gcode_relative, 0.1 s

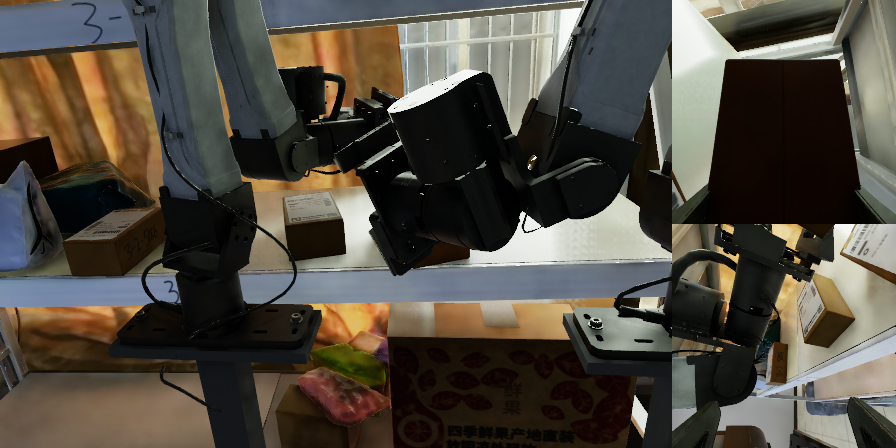R 84 77 136, 78 61 -16, 8 -34 -94, 92. L 287 20 161, 55 -84 -5, -11 -13 98, 78. Camera -416 8 296, 92 18 -35, 17 -98 -8

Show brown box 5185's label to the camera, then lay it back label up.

T1 G91 G1 X16.3 Y-6.2 Z8.0 A5.0 B0.5 C-3.2 S92.2
T2 G91 G1 X4.8 Y8.6 Z-1.3 A-0.5 B1.5 C0.6 S73.6
